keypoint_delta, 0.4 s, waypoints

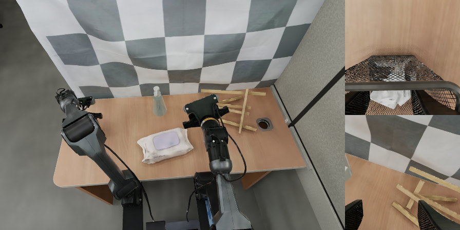R 96 677 433, -6 59 81, 93 -25 25, 59. L -416 845 459, 1 100 -2, 99 -1 16, 45. Camera 913, -2 85 52, 100 3 0

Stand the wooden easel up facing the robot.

R502558558520518488488487508 L523411464464501546474490544
